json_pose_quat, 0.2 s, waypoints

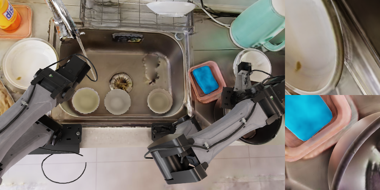R 111 -381 369, 24 -18 -95, -17 -97 14, 48. L 169 231 300, 30 45 -84, -53 -65 -54, 30. Camera -5 5 1049, 18 -12 -98, -2 -99 12
{"right": {"position": [0.111, -0.381, 0.369], "rotation": [0.082, 0.985, -0.077, 0.131], "gripper": 0.048}, "left": {"position": [0.169, 0.231, 0.300], "rotation": [0.272, -0.906, 0.316, -0.073], "gripper": 0.030}}

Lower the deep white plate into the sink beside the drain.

{"right": {"rotation": [0.077, 0.985, -0.078, 0.130]}, "left": {"position": [0.185, 0.226, 0.292], "rotation": [0.251, -0.906, 0.323, -0.111]}}
